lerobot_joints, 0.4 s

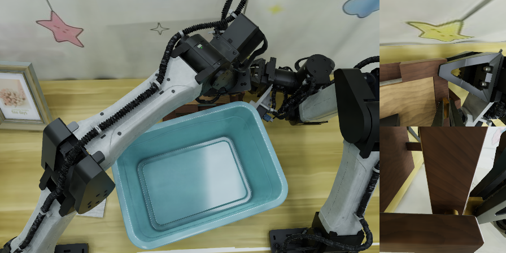R joints -1 129 50 82 -77 -90, 409 -154 100, 25 97 1, -4 0 100, 20. L joints -51 138 133 -57 1 -50, 365 -142 126, 28 -38 -88, -8 -92 38, 7. Camera 59 -5 726, 32 -5 -95, -6 -100 3
{"right_j1.pos": -1.1, "right_j2.pos": 129.4, "right_j3.pos": 50.1, "right_j4.pos": 81.7, "right_j5.pos": -76.5, "right_j6.pos": -90.2, "right_grip.pos": 21, "left_j1.pos": -50.6, "left_j2.pos": 137.7, "left_j3.pos": 133.4, "left_j4.pos": -57.1, "left_j5.pos": 1.4, "left_j6.pos": -49.6, "left_grip.pos": 8}

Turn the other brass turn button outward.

{"right_j1.pos": -1.1, "right_j2.pos": 129.4, "right_j3.pos": 50.1, "right_j4.pos": 81.6, "right_j5.pos": -76.5, "right_j6.pos": -90.5, "right_grip.pos": 10, "left_j1.pos": -51.3, "left_j2.pos": 137.4, "left_j3.pos": 132.7, "left_j4.pos": -57.0, "left_j5.pos": -0.4, "left_j6.pos": -58.0, "left_grip.pos": 32}
